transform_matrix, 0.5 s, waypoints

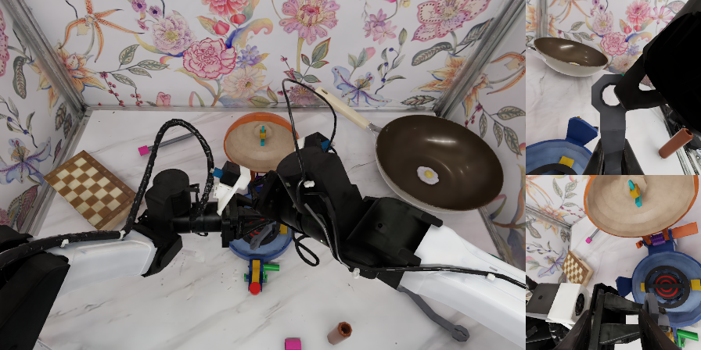R 297 -4 241, 65 47 -60, -3 -77 -64, 44. L 290 -9 166, 9 -99 -11, -93 -12 34, 16. Camera 8 8 696, 58 -1 -81, 0 -100 1
right matrix: 0.759 -0.032 0.650 0.297 -0.436 -0.767 0.471 -0.004 0.483 -0.641 -0.596 0.241; gripper: 0.044
left matrix: 0.351 -0.932 0.092 0.290 -0.068 -0.123 -0.990 -0.009 0.934 0.342 -0.106 0.166; gripper: 0.016

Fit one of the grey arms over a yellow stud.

right matrix: 0.772 -0.042 0.634 0.282 -0.423 -0.779 0.464 -0.012 0.474 -0.626 -0.619 0.245; gripper: 0.046
left matrix: 0.368 -0.926 0.080 0.287 -0.079 -0.117 -0.990 -0.011 0.926 0.358 -0.116 0.161; gripper: 0.000
